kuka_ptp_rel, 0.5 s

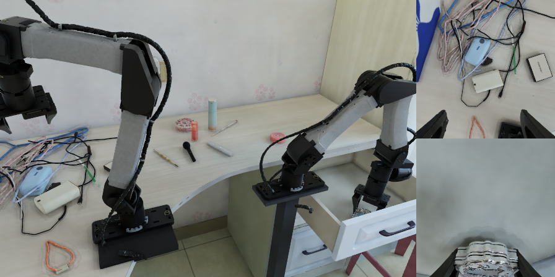R joints -95 137 62 -26 7 -35, -46 -514 -154, -11 20 -97, -86 -51 -1, 57. L joints 69 72 83 -84 24 52, 147 426 262, 47 11 -87, 24 -97 1, 81. Camera -614 244 605, 82 -29 -50, -33 -94 0

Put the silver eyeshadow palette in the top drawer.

R: PTP_REL {A1 -0.18, A2 0.06, A3 0.20, A4 -0.20, A5 0.07, A6 -0.35}
R: GRIP(71.8)
L: GRIP(82.2)
